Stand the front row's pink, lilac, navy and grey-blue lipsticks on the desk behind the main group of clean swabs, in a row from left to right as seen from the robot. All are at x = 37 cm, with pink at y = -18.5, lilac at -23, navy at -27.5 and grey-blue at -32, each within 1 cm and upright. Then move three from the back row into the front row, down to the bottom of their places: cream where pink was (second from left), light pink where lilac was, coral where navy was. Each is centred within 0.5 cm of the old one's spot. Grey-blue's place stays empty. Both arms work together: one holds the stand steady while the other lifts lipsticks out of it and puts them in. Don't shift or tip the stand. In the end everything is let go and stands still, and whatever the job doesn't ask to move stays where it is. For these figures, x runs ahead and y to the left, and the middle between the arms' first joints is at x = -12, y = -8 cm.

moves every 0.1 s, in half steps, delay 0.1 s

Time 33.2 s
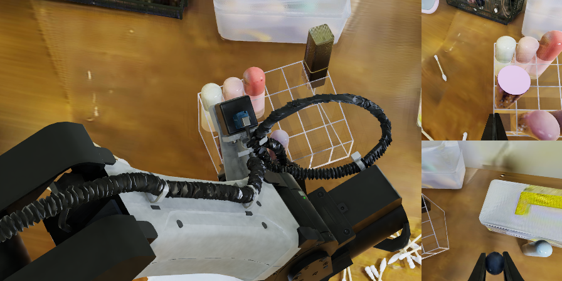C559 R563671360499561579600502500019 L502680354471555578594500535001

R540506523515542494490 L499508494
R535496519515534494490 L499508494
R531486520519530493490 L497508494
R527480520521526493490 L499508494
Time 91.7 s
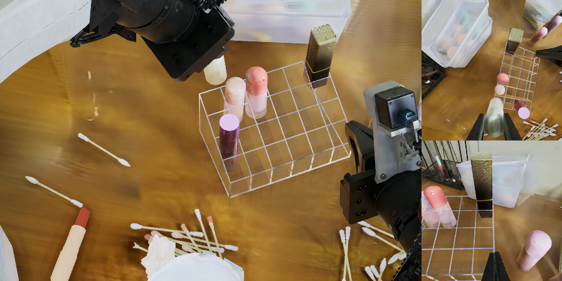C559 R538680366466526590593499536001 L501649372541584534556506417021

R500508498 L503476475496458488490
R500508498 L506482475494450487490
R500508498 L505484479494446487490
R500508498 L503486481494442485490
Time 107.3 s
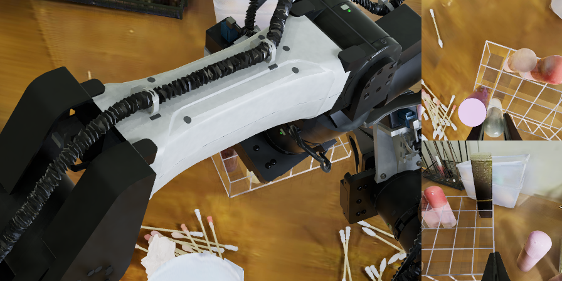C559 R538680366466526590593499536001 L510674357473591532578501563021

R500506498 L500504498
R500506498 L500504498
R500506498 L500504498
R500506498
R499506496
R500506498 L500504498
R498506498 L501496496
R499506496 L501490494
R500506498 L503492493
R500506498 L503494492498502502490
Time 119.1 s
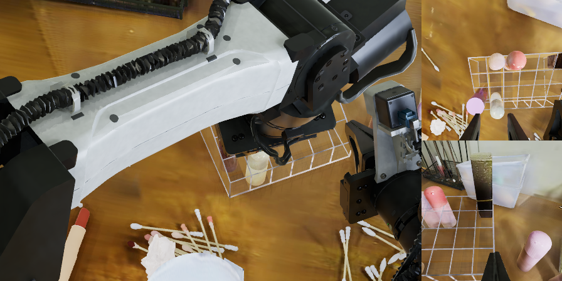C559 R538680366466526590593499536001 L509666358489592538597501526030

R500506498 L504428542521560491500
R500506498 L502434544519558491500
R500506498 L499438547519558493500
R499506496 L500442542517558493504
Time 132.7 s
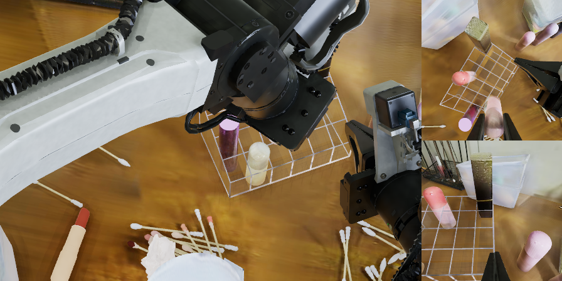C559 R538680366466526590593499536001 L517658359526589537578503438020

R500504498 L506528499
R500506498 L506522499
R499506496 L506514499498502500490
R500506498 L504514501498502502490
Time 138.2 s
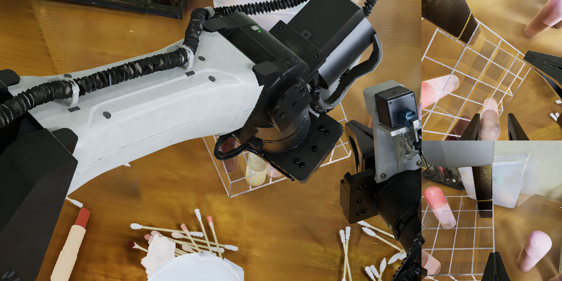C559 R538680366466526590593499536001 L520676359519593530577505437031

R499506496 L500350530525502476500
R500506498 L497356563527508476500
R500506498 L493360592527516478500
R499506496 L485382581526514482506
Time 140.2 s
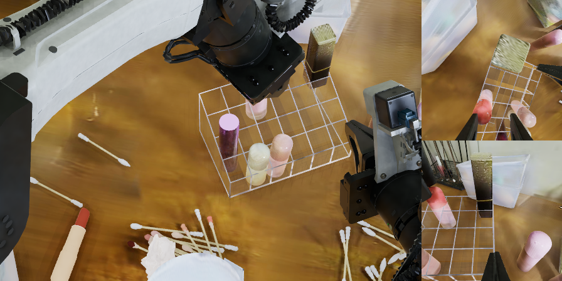C559 R538680366466526590593499536001 L515666373532592522562497422036

R500504498 L486464528514500496500
R500504498 L486464528514498496500
R500504498 L490464526512498496500
R500506498 L495464521511500494500
R500506498 L502466514511500494500
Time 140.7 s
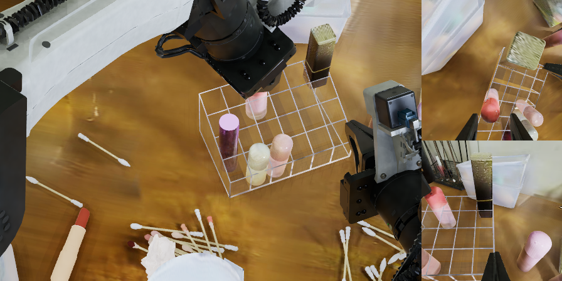C559 R538680366466526590593499536001 L513666375531592523563498422036

R500504498 L503474508510500497500
R500504498 L505474505508500497500
R500506498 L503476504508500497500
R500504498 L503480504506500497500
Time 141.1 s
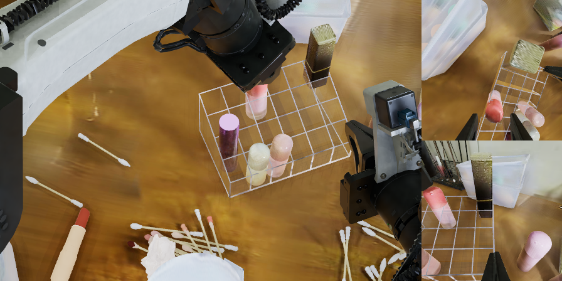C559 R538680366466526590593499536001 L513664376532591525562499422036

R500504498 L503486504
R499506496
R500506498 L500504500
R500504498 L500506500
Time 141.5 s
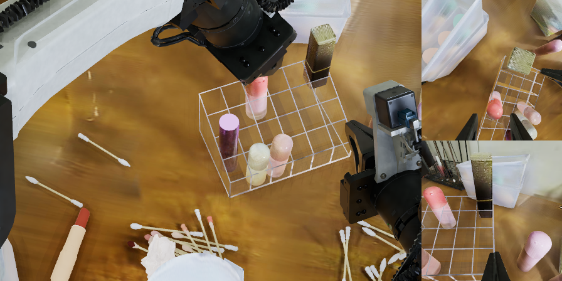C559 R538680366466526590593499536001 L513661377534590527562500422036

R500504498 L500504500
R500504498 L500504500
R500504498 L500504500
R500504498 L500504500
R500506498 L500504500
R500506498 L500504500
R500504498 L500504500
R500504498 L500510500
R500506498 L502516500496500503500
R500504498 L502526500
R500504498 L502534500493500505500
R500506498 L502542498493500505500
R500506498 L502548498491500505500
R500504498 L500554498489500508500
R500506498 L498560498489500508500
R500506498 L498562498489500508500
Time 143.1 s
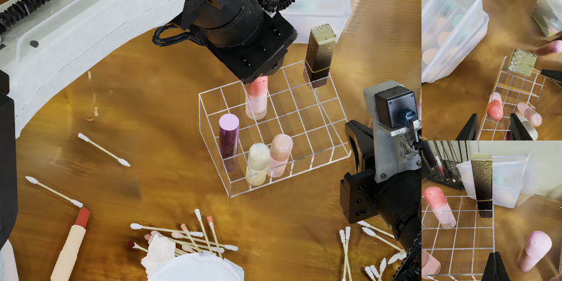C559 R538680366466526590593499536001 L513662377534590527562500422036

R500504498 L498556498489500508500
R499506496 L498552498491500505500
R500506498 L500548498491500505500
R500506498 L500542498493500505500
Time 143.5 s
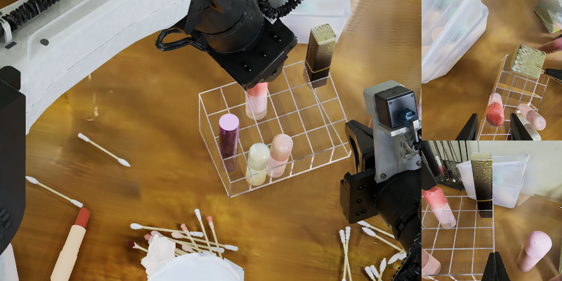C559 R538680366466526590593499536001 L513665377533591525562499422036

R500506498 L499542496493500505500
R500506498 L498540498493500505500
R500504498 L498542498493500505500
R500504498 L497538496493500505500
R500504498 L497526496495500505500
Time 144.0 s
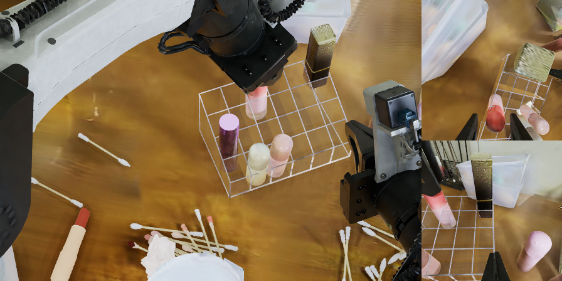C559 R538680366466526590593499536001 L513668377532592524562499422036

R500504498 L497510496
R500506498 L497502496
R500506498
R500504498
R500506498
R500506498
R499506496
R500504498
R500506498
R500506498
R500504498
R499506496 L499502496498500500496
R500506498 L501502496
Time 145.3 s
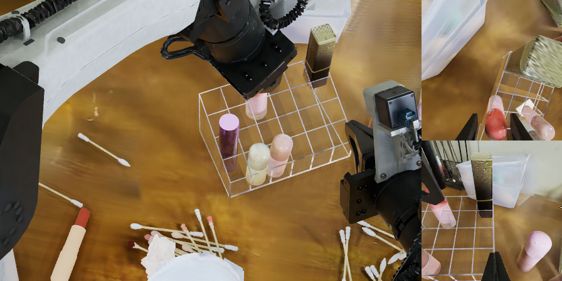C559 R538680366466526590593499536001 L513670377531592523562498422035

R500506498 L501502496498500500482
R500506498 L500502498498500500482
R500506498 L500502498500500500484
R500504498 L500502498500500500485
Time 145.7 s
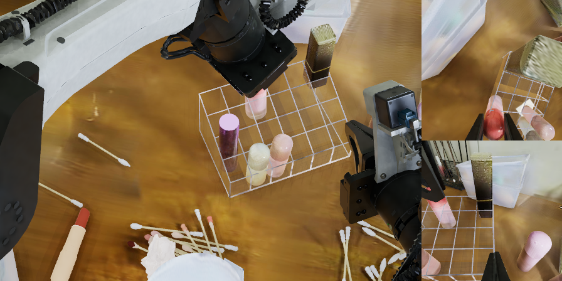C559 R538680366466526590593499536001 L513670377531592523562498422022

R500504498 L500502498500500502491
R500506498 L498502498500500500491
R500506498 L497488496500500500491
R500506498 L497476494502500498490
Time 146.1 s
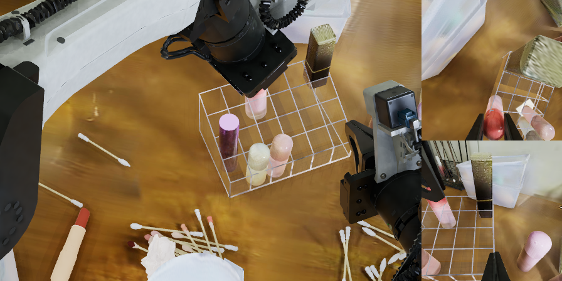C559 R538680366466526590593499536001 L513670377531592523562498422022

R499504496 L495446493505500495490
R500504498 L493418491511500492490
R500504498 L490390487517500490490
R500506498 L492366489522500485490
R500506498 L495378493520500485490
R500504498 L497406496516500488490
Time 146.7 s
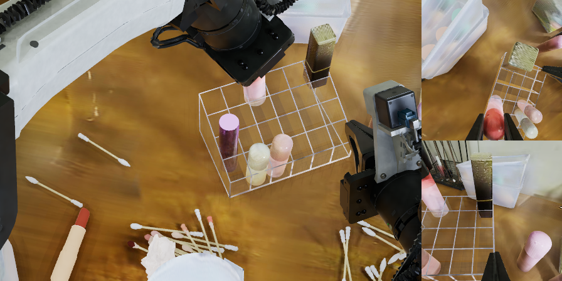C559 R538680366466526590593499536001 L512660376533590527562500422022

R500504498 L499436496511500490490
R500506498 L501446496511500492490
R500506498 L508440489513498490490
R499506496 L514432484512496488490
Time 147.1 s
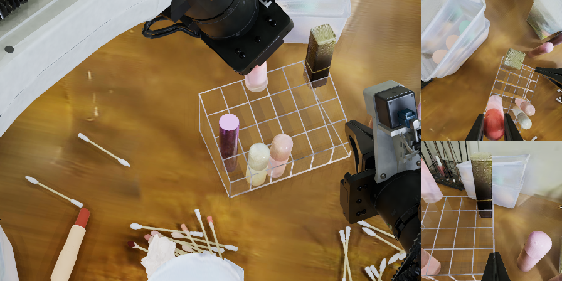C559 R538680366466526590593499536001 L512656375535589529562501422022

R500504498 L524432472514494486490
R500504498 L531436465512490484490
R500506498 L536452458510488484490
R500506498 L543460463510486482490
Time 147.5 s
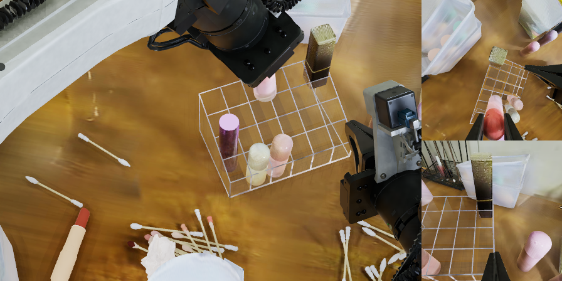C559 R538680366466526590593499536001 L514653369535589530563501422022

R500506498 L542470470508484485490
R500504498 L537472478508484485490
R500506498 L527464492510486484490
R500506498 L522466501510486486490
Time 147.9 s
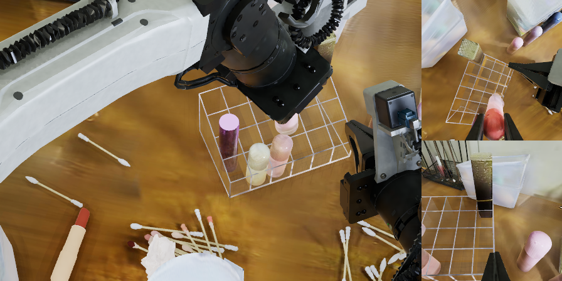C559 R538680366466526590593499536001 L519656362534590529565499424022

R500504498 L519468505510488486490
R500504498 L521470505510492486490
R500506498 L521476503508494489490
R499506496 L519474505508494489490
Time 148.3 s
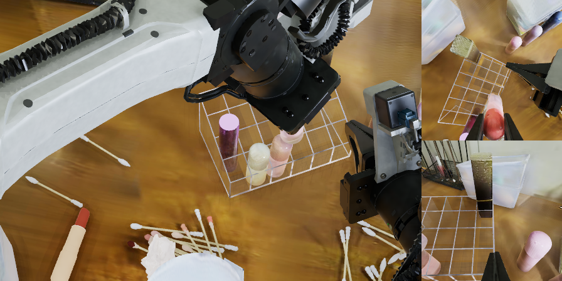C559 R538680366466526590593499536001 L521658361533590529568499426022

R499506496 L517478506507494491490
R500504498 L517484508507496491490
R500504498 L515490508507496493490
R500506498 L515492508505496493490
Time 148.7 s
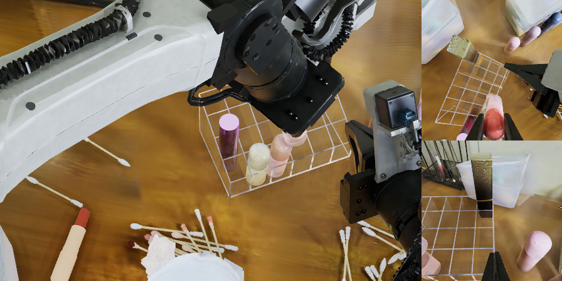C559 R538680366466526590593499536001 L521658360533590530568499427022

R500506498 L515492508505496493490
R500506498 L515490508505496491490
R500504498 L516490510505496493490
R499504496 L515490508505496493490
R500504498 L513490508505498493490
R500504498 L509492507505498495490
R499506496 L505496505
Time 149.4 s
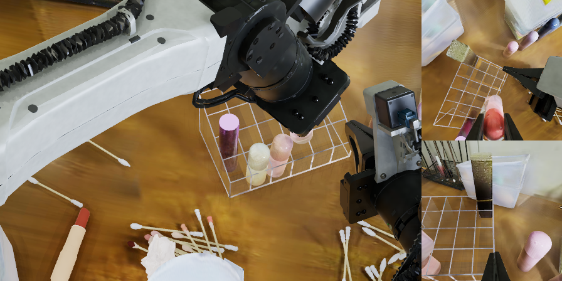C559 R538680366466526590593499536001 L523657361535588531569499428022

R500506498
R500504498
R500504498
R500504498
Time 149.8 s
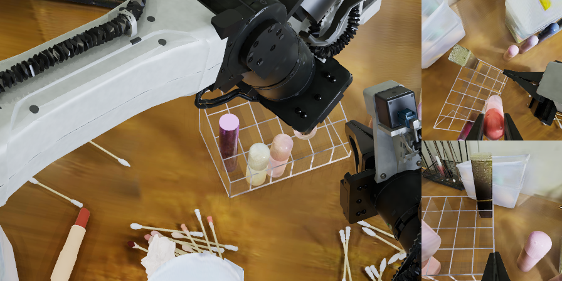C559 R538680366466526590593499536001 L523657361535588533570499428022

R500506498
R500504498
R500506498
R500506498 L500496500
R499506496 L500496500
R500504498 L500496500
R500504498 L500504500
R500506498 L500510502498500502490
R499506496 L499520504496500503490
R500504498 L499526506495498505490
R500504498 L499530506495500505490
R499506496 L501534506495500505490
R500506498 L501534506495498505490
R500504498 L501534508495498505490
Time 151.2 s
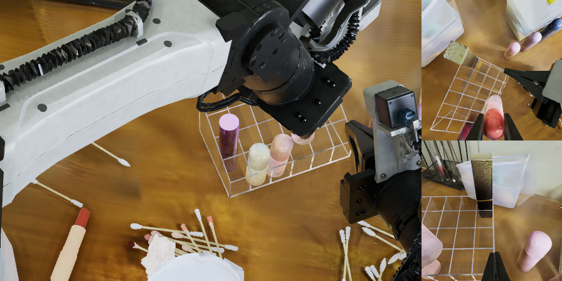C559 R538680366466526590593499536001 L523659361534589532570499428022

R500506498 L501534508495498505490
R500506498 L501534508495498505490
R500506498 L501530508
R500506498 L501524508
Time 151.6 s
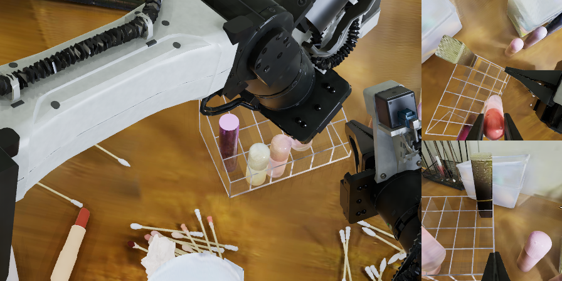C559 R538680366466526590593499536001 L523662361532590530570499428022

R500504498 L501520508
R500504498 L501520506
R500506498 L499520506
R500506498 L499520506
R500504498 L499520506
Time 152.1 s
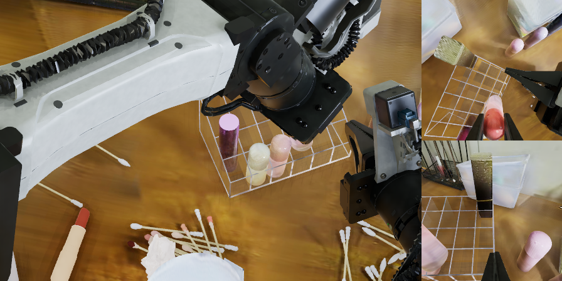C559 R538680366466526590593499536001 L523663362533590530570499428022

R500504498 L499518504
R500506498 L499510504
R500504498
R500504498 L500496502
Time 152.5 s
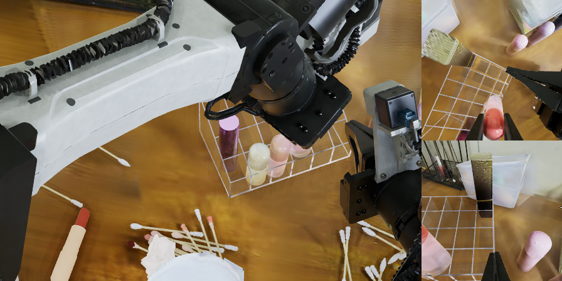C559 R538680366466526590593499536001 L523666362531590529570499429022

R500506498 L502496502
R500506498 L502496502
R500504498 L500496502
R500504498
R500506498 L500496502
R500506498 L502496500
R500504498 L502496500
R500504498
R500506498 L500498502
R500506498 L499498504
R500504498 L501502504
R500506498 L502506502
R500504498 L502514502498500500490
R500506498 L504522501
R499506496 L504530501496500503490
R500504498 L504534499495500505490
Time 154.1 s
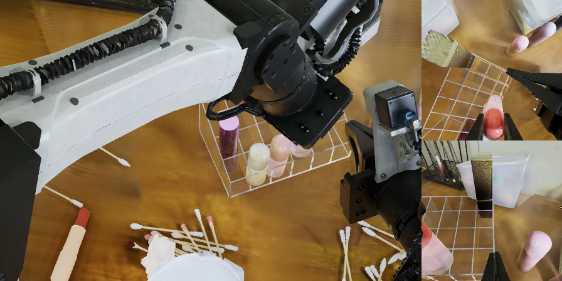C559 R538680366466526590593499536001 L524666362531590529570499429022

R500506498 L502528498495500505490
R500504498 L504522497
R500506498 L502518498
R500506498 L502518498
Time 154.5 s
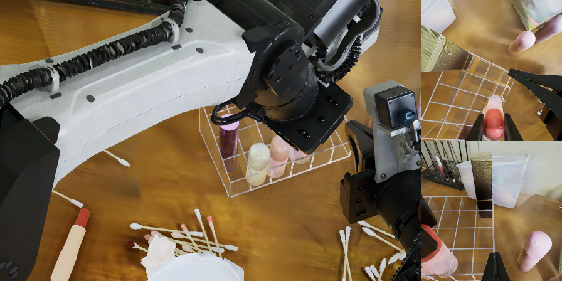C559 R538680366466526590593499536001 L524670363530591528570499429022

R499506496 L500520498496500503490
R500504498 L500522498
R500504498 L500526498
R499506496 L502524498496502503490
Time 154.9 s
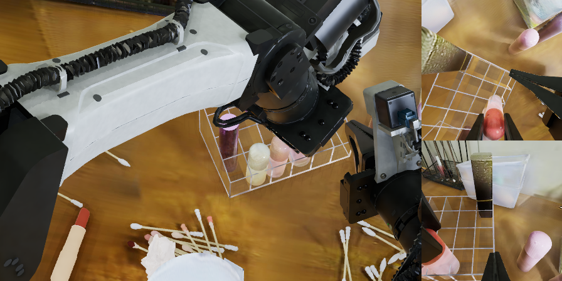C559 R538680366466526590593499536001 L524672363529592527570499429022

R500506498 L500518498
R500506498 L499514496
R500504498 L499508496
R499506496 L501508496
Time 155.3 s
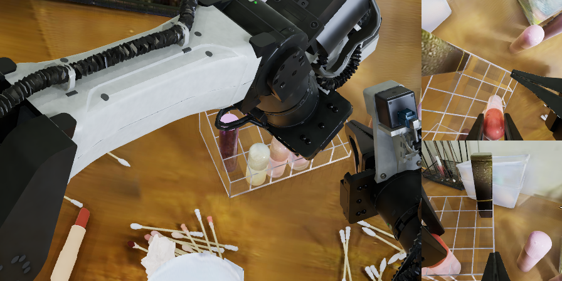C559 R538680366466526590593499536001 L524674363529592526570499429022

R499506496 L499508496
R500506498 L499508496
R500506498 L499508496
R500506498 L499508496
R500504498 L499508496
R500504498 L497506496
R499506496 L497504496
R500506498 L498504498
R500504498 L497504496
R500504498 L499502496
R499504496 L499502496
R500504498 L498502498
R500506498
R500504498
R500506498
R500506498
R500504498
R500500500 L500502498500500500514
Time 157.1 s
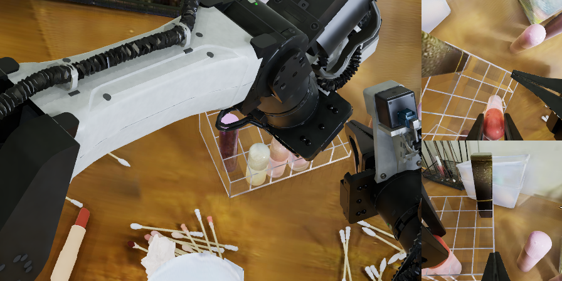C559 R538680366466526590593499536001 L524674363528592526570499429022

R500496502500500500500 L500500498500500500508
R501482508506500499516 L500482500502500498505
R502468514510500499516 L500460502505500493500
R502454516512500498512 L502430502510500488500
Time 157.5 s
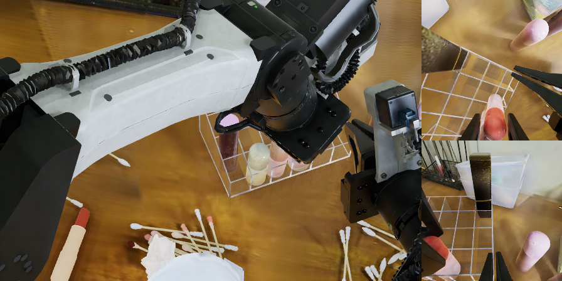C559 R538680367467526591594498535010 L524675362528593526570499429031

R498440514516498500500 L502400502516500484500
R496436513516498500500 L504392501516500482500
R500392512526498500500 L505366503521500477500
R501350510534498499500 L502358502523500476500
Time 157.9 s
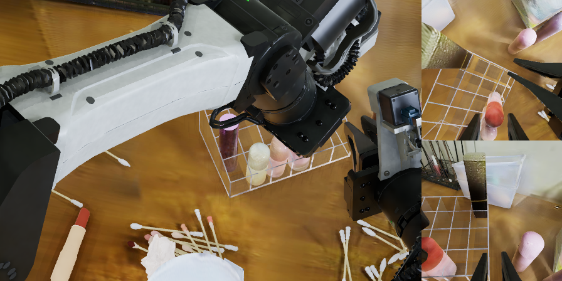C559 R539680367468527591594498534016 L524669362531591529570499429031

R501354510534498499500 L502384500518500481500
R498356512540496498500 L502414500512500486500
R504342499538496499500 L492416499512498486500
R504354497536496499500 L492426499510498488500
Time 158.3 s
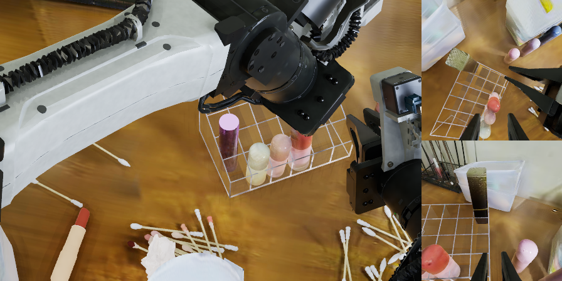C559 R539676366468529590594499534016 L524659363536587534570499429031

R504352501540498498500 L494428499510498488500
R505334495542496498500 L484410498514496486500
R501356494536496499500 L484422498512496488500
R508360483530496500500 L473412498512494486500
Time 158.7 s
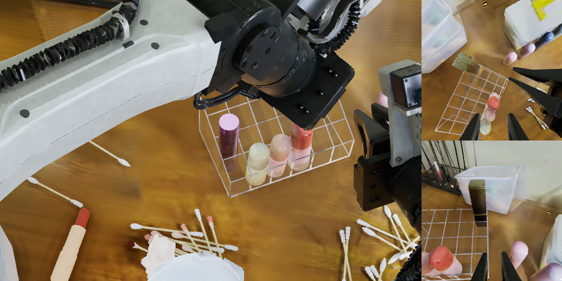C559 R541670365469529590594498533016 L524654362539585536570499428031

R507374479526494500500 L470410502514494486500
R506392473520494501500 L464414503512492486500
R503398475520492501500 L466418503512492486500
R497398480523492503500 L472426500510494488500
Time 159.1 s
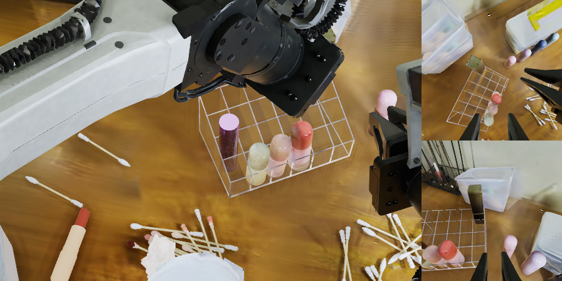C559 R543667361470533590595500532016 L521647362541582540571499430031

R496400486525492503500 L475434497509496491500
R497402492527492502500 L477440497509496491500
R497404496529492502500 L475442497509496491500
R498402498530492500500 L475442497509496491500
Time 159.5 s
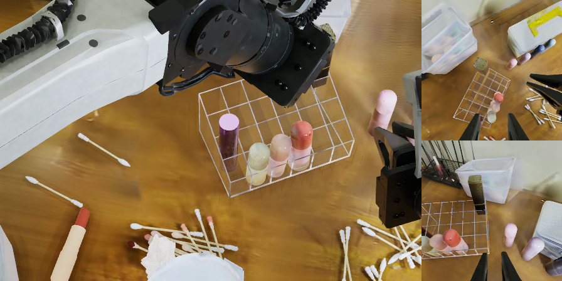C559 R544668357470539587595503532016 L519643363543580543572499430031

R498400498530492500500 L478440499509496491500
R496394503534492499500 L480442499509496491500
R495392507536492501500 L484448498507496491500
R494392511538492501500 L485452496507496493500
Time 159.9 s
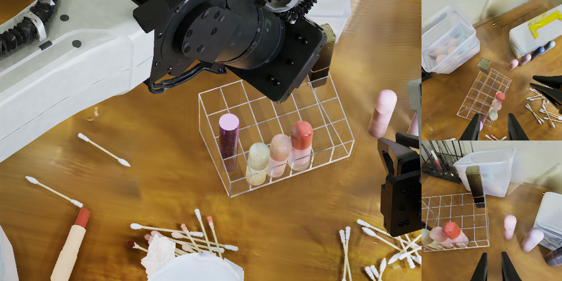C559 R545670355469542585595505531016 L518641363543579544572499431031

R492390511538492499500 L485454496507498493500
R492390513538492499500 L485456496505498493500
R492390513540492498500 L485456496505498493500
R494396515538494499500 L486456498505498493500
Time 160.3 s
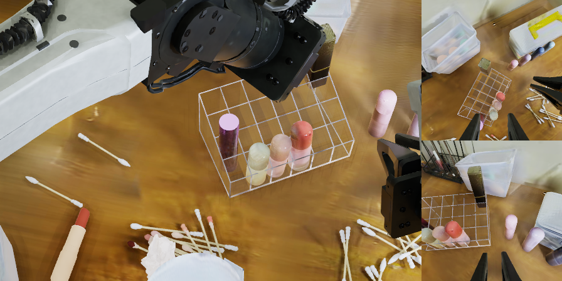C559 R544668355468541585594506533016 L517640363543579544573499431030

R498412514534496499500 L490458497505498493500
R500434514526498498500 L496470499503498495500
R502454512520500499500 L500486500
R501470510514502498500 L502496502
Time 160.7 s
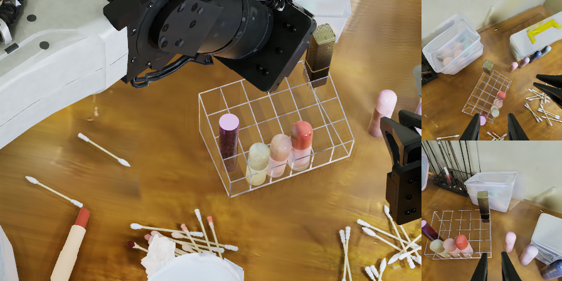C559 R544659356466532588593502536016 L515635362544577546573499432030

R503478508510502499500 L505496503
R503486504 L505494503
R502494502 L505496503
L505500503
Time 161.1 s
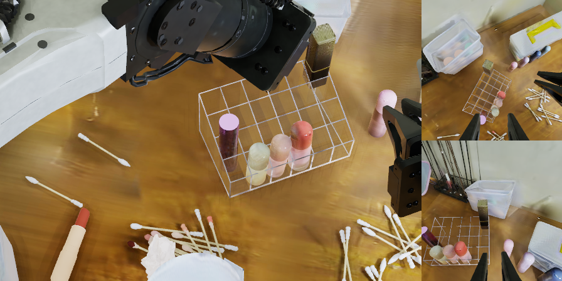C559 R544656357466528590593499536016 L515634362544577547573499432030

L504502501
R502504500 L504504501
R502504500 L502504502
R502504500 L502506502
